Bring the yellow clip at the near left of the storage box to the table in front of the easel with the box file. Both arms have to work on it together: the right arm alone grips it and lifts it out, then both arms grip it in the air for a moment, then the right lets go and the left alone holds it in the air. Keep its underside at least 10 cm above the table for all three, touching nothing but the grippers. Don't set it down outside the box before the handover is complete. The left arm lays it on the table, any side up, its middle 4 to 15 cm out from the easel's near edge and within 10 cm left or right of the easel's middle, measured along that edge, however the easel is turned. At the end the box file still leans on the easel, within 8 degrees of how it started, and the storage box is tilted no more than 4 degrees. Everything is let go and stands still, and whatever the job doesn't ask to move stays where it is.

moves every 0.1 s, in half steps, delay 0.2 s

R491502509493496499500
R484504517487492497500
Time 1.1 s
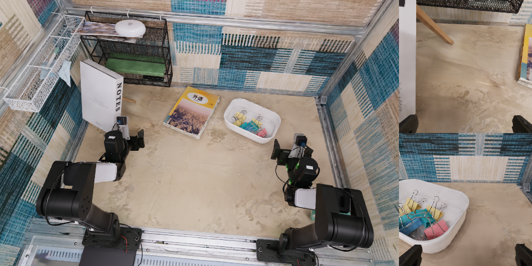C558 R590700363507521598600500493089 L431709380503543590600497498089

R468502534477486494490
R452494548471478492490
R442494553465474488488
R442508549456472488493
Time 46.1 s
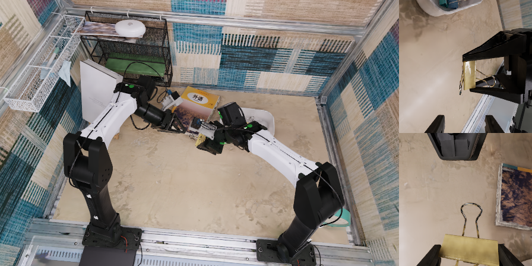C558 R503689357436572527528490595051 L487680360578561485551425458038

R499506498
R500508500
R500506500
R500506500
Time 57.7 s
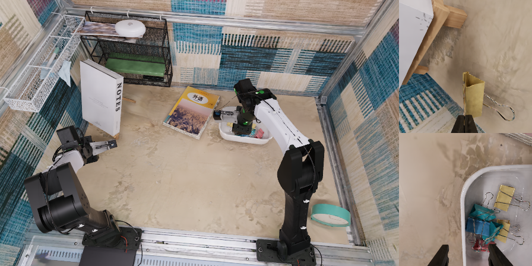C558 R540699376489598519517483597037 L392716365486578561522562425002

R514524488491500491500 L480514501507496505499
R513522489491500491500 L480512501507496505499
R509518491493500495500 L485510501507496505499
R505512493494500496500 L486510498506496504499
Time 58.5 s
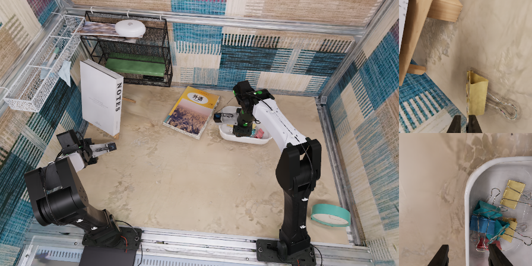C558 R542703375493599515516486598037 L389720366485576563519565427016

L491504495503494501500
L490504494
L495504494
L494502496
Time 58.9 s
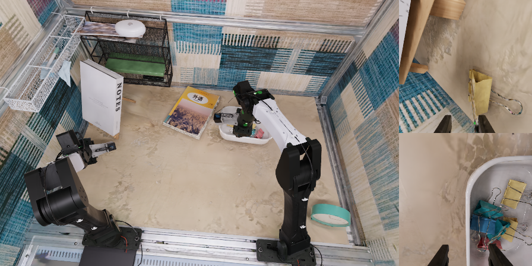C558 R542702374493599515516486598037 L389719366484575564519566428025

hold
hold
L503486483
L507470470
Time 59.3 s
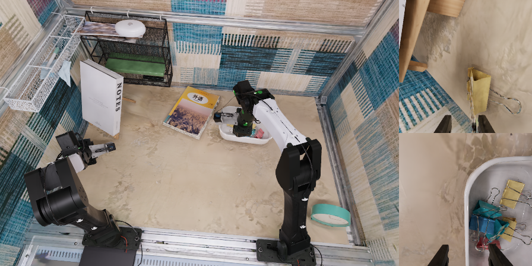C558 R542702375493599515516486598037 L388720365484574565520567428025

L514442451
L516418443
L520422446
L523438448492506497500
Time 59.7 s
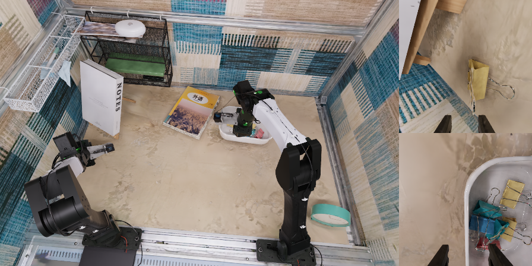C558 R542702375493599515516486598037 L388714362481573566521568430025

L523468466489508496500
L518482482492508497500
L514490493495508498500
L511488499497506499500
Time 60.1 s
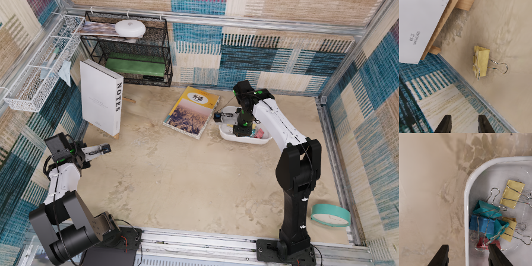C558 R542702375493599515516486598037 L390705355480574565522568430025

L508484503500506500500
L507482505503506501500
L505482506504506503500
L504486504503506501500
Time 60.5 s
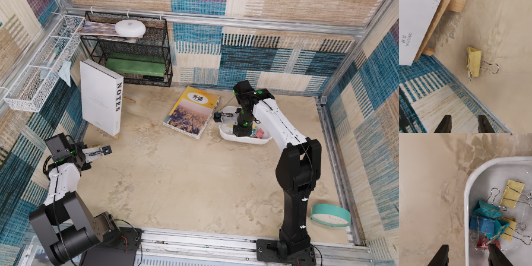C558 R542702375493599515516486598037 L390706354482576563523565428025

L504490504
L502496504
hold
hold
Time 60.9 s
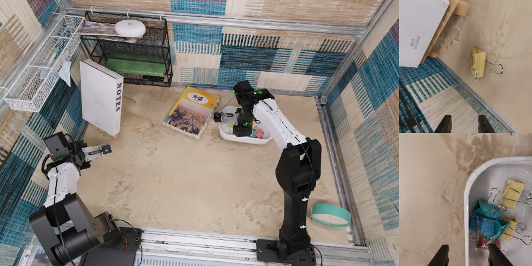C558 R542702375493599515516486598037 L391704354483575564520566428025

hold
R496514502
R491528504
R487546506500498500492
R488560504498498501492
R490558503
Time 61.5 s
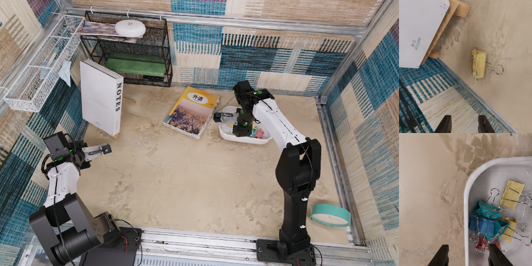C558 R542703375493599516516486598035 L391704354483575564520566428025

R491550504
R490538507
R492534506
R493534504
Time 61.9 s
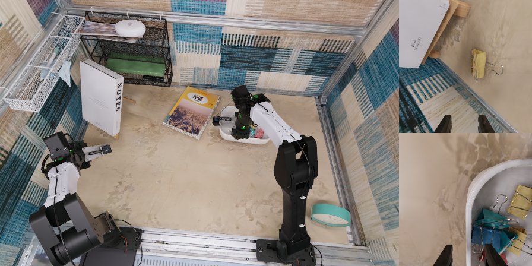C558 R541710376493599514516487598030 L391704354483575564520566428025

R496530500
R496530497499498498495
R496530497499498498495
R496532497
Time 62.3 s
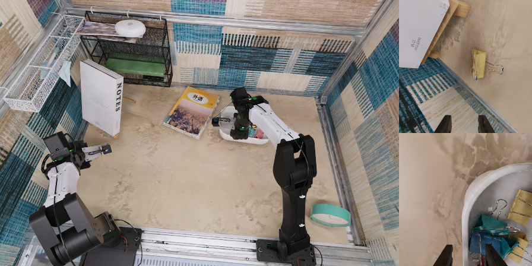C558 R541713377493599515516486598029 L391704354483575564520566428025

R496530496
R496524496499498498495
R497518495499498498495
R497516495
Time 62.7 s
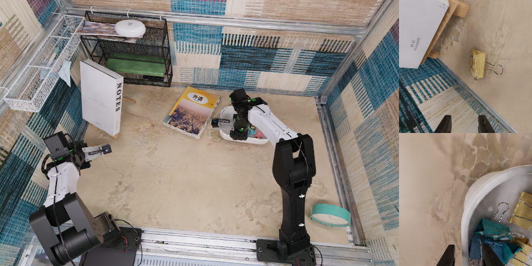C558 R541716377493599515516486598024 L391704354483575564520566428025

R498516492
R498516492
R498512492
R496504497500498500492
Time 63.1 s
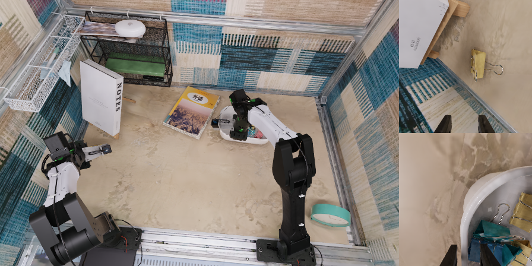C558 R541717377493599515516486598021 L391704354483575564520566428025

R497502499500498500492
R497500499500500500495
hold
hold
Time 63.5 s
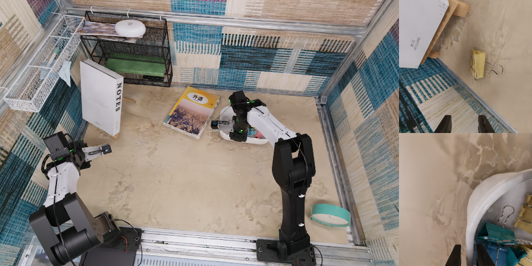C558 R540718377493599515515486598013 L391704354483575564520566428025

hold
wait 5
R502500499500500500494
R502500499500500500494
hold
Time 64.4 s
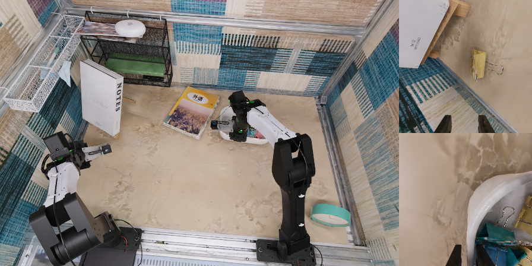C558 R540718377493599515515486598011 L391704354483575564520566428025

hold
hold
hold
R502500499499500498506
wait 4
R501500506502502499500
R502500508502506499500
R502500513502508499500
R502500517500512500500
R503500523500516500500
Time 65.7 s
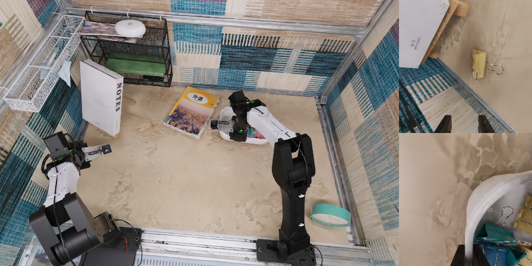C558 R540718377493599515515486598007 L391704354483575564520566428025

R503500530502520499500
R505500529502522499500
R509500531502526499500
R511500535502528499500
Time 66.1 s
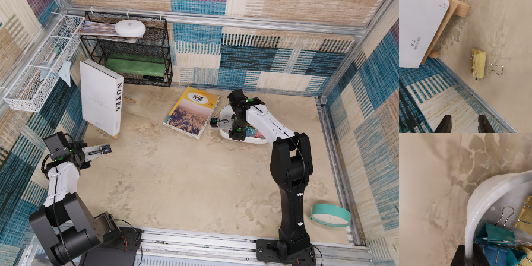C558 R540718379493599514520487597007 L391704354483575564520566428025

R511500537501528497500
R511500537501528497500
R513500536501526497500
R515502530501526497500
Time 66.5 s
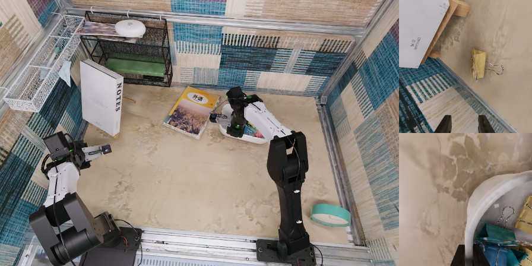C558 R539718383494599515530488595007 L391704354483575564520566428025

R517502525503520496500
R519502524503520496500
R520502526503520496500
R519502524503518496500
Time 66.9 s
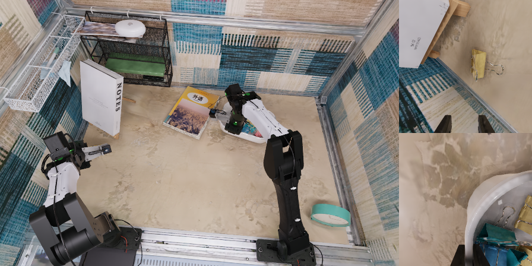C558 R538718386495599515538488592007 L391704354483575564520566428025

R520502523503518496500
R522502522502516495500
R522502522503516496500
R521502521503514496500
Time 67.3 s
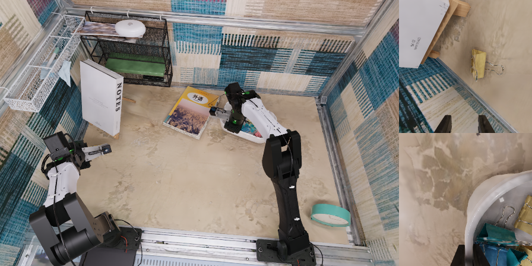C558 R538718388496599515543488590007 L391704354483575564520566428025

R521502514501510497500
R519502515501510497500
R518502513503508496500
R518502513503508496500
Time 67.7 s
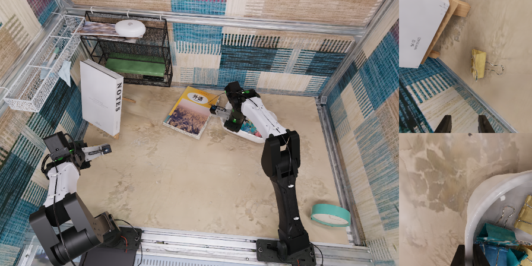C558 R539718389497599515545488588007 L391704354483575564520566428025

R516502510503506496500
R513502509501504497500
R510502506
R506502504
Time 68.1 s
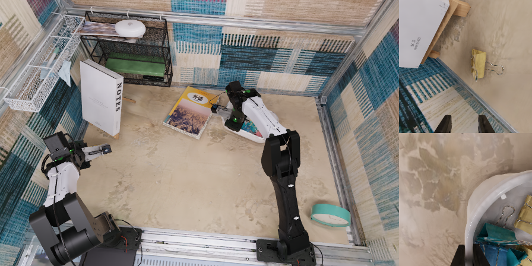C558 R540718390497599516548487587007 L391704354483575564520566428025

hold
hold
hold
R501502497499500498518
R499502498499500498518
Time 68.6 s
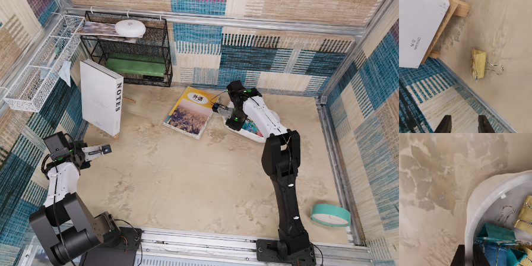C558 R541718391498599516549487586007 L391704354483575564520566428025

R496500497500498500512
R489494496
R487490497
R489490496
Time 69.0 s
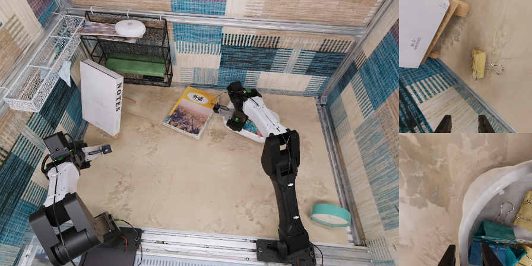C558 R543719391502599516549485586024 L391704354483575564520566428025

R490490498
R492490497
R492484497
R495478498
R496464497
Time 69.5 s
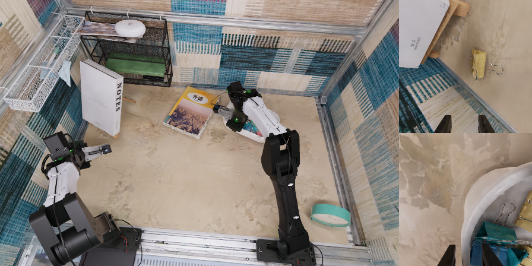C558 R543720391501599515549486586024 L391704354483575564520566428025

R498452496
R497434495
R496418496505500502500
R496406493505500502500
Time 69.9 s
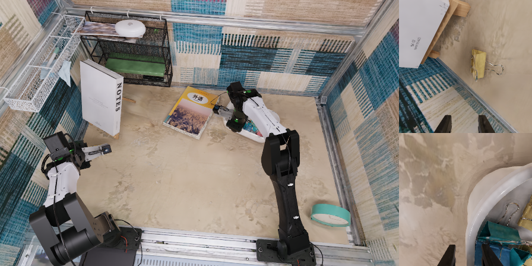C558 R542719390500599514549487586024 L391704354483575564520566428025

R497400490505500502500
R498410483
R497420477
R497434477
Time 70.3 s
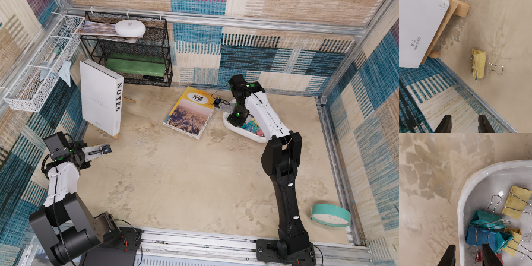C558 R542709391500599517549485586024 L391704354483575564520566428025

R497448477
R496478478495500498500
R495506480490500498500
R494522483489500496500
